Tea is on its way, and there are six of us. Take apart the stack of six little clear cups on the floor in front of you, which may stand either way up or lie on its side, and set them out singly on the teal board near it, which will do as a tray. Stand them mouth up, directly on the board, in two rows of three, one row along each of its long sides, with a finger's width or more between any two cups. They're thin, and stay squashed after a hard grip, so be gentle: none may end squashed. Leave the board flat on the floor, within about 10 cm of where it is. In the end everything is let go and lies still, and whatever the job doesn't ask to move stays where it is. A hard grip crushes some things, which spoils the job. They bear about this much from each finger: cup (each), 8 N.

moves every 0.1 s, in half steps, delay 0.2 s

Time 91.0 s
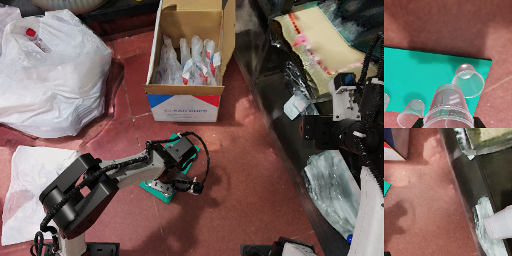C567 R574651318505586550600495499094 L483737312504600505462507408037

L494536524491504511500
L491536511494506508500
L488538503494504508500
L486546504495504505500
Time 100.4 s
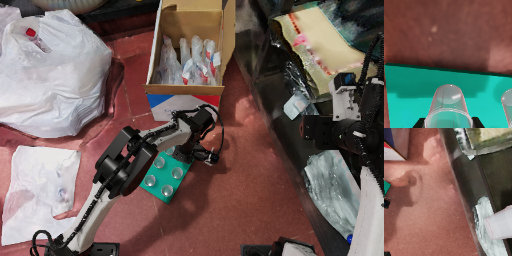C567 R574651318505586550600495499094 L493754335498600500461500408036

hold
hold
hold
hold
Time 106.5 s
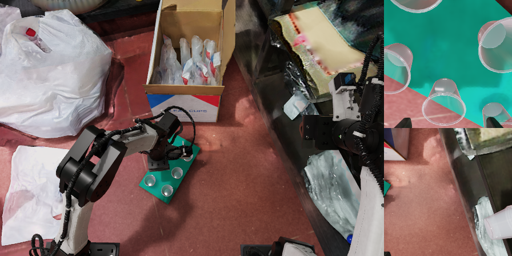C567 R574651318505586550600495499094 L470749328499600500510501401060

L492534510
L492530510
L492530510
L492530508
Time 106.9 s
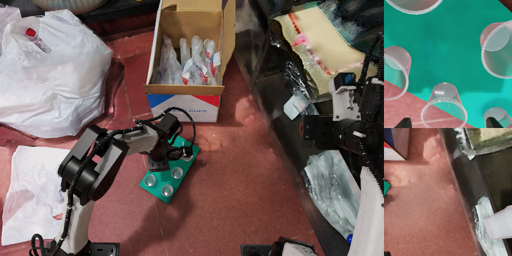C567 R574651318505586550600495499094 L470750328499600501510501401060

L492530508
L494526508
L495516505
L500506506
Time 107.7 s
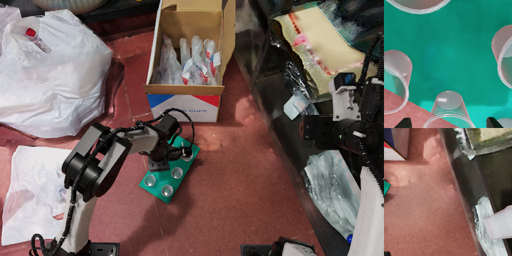C567 R574651318505586550600495499094 L469754329499600501512501401060

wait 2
L494502500498500501495
L491504498498500501495
L493504498498500501495
L496504495498502501495
L501502496500502500495
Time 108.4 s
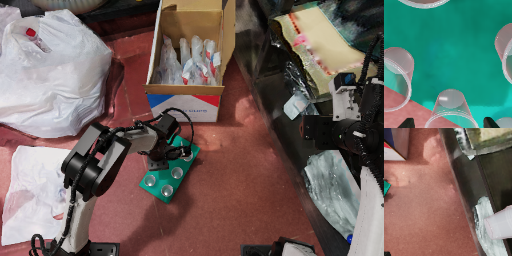C567 R574651318505586550600495499094 L468755329499600501512501401055

L501502498500502500495
L502500499500502500495
L504498501502502499495
L504498501502502499495
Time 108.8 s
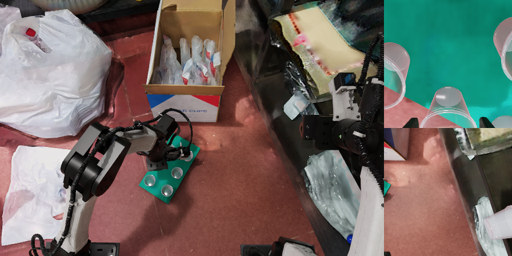C567 R574651318505586550600495499094 L468755329499600500513501401047

L502498501500502500495
L502498499500502500495
L502498499500502500495
L502498499500502500495
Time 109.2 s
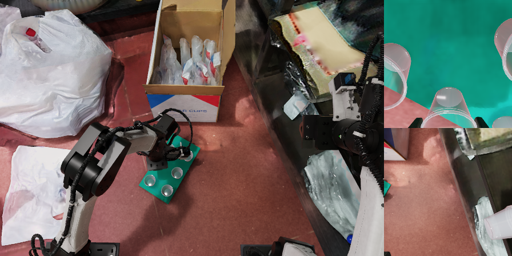C567 R574651318505586550600495499094 L468755329499600501513501401040

hold
hold
hold
hold
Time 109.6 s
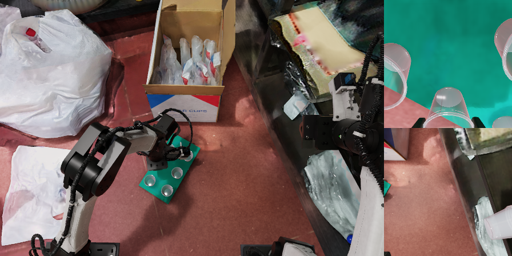C567 R574651318505586550600495499094 L468755329499600501512501401037

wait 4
L500496500
L500492500
L499490496
L497490488
L497490488
L495494491
L496496495
L498496494
L498496494
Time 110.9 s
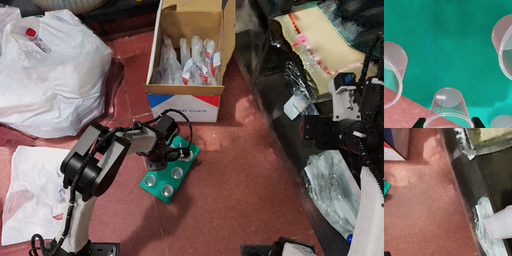C567 R574651318505586550600495499094 L467755328498600500512501401036

L498496494
L498496494
L498496494
L499496496
L499496498
L500496500
hold
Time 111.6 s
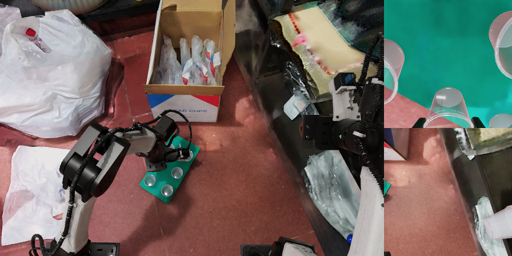C567 R574651318505586550600495499094 L467755328498600500512501401036

L502496501
L503496503
L503496503
L503496503
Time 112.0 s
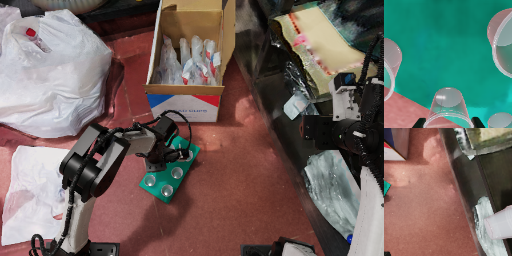C567 R574651318505586550600495499094 L467755327499600501512501401036

L503496503
L503496503
L503496503
L503496503
L503496503
L502498501
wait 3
L502500501500500500526
L501500502500500500526
L501500502500500500515
hold
hold
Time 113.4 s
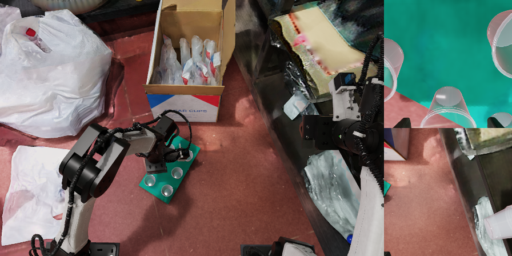C567 R574651318505586550600495499094 L467755327499600501512501401062

hold
L501482502500504500500
L501464502500508500500
L510430497500516500509
L519404493500524500509
L534386487498532501513
L539382477497536503509
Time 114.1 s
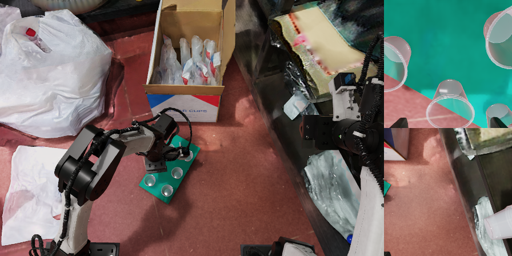C567 R574651318505586550600495499094 L469747328500600503509503400070

L537388469493536506512
L531396462490536509508
L521412463488532509509
L514424467488528509505
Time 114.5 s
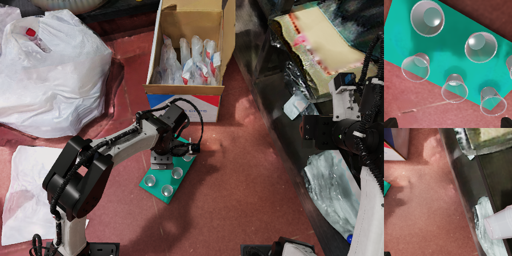C567 R574651318505586550600495499094 L478728328503600506493506400086

L504442470490522509505
L501454473492518508500
L496472478491514506500
L494482485493510506500
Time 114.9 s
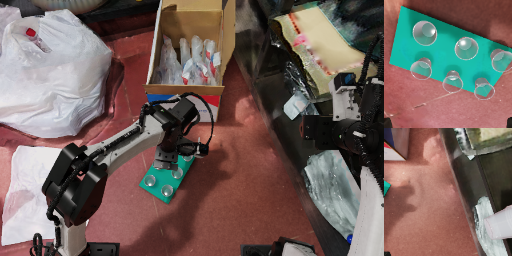C567 R574651318505586550600495499094 L482717325501600504482504402093

L491490490495508504500
L492494492497506503500
L495494495497506503500
L495494495497504503500
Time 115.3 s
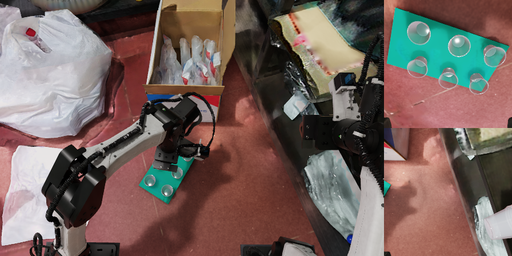C567 R574651318505586550600495499094 L482716324500600502480502402093

L497494497
hold
hold
hold
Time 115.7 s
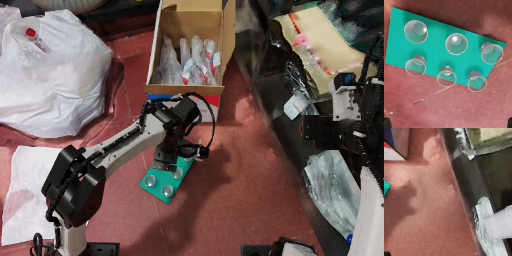C567 R574651318505586550600495499094 L482715323499600501478501402093

hold
hold
hold
hold
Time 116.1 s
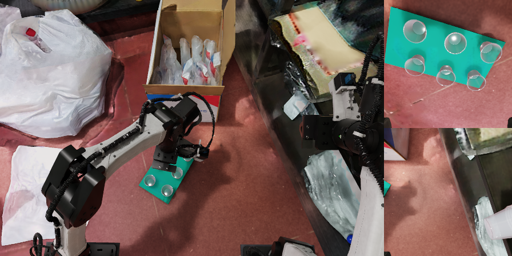C567 R574651318505586550600495499094 L481715323499600501478500402093

hold
hold
hold
hold
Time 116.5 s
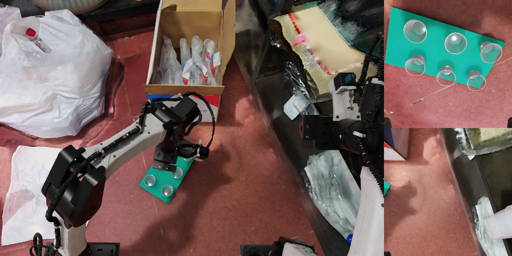C567 R574651318505586550600495499094 L482715323499600501478500402093

hold
hold
hold
hold
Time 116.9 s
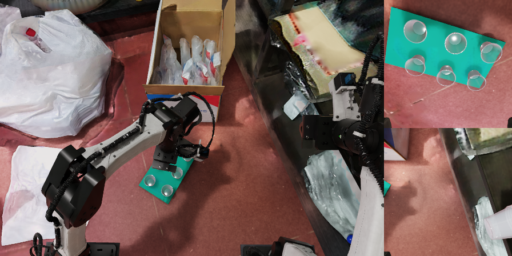C567 R574651318505586550600495499094 L482715323499600501478500402093

hold
hold
hold
hold
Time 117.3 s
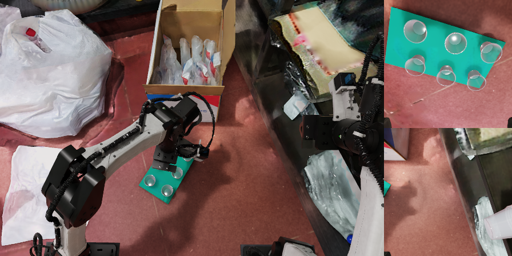C567 R574651318505586550600495499094 L482715323499600501478500402093

done
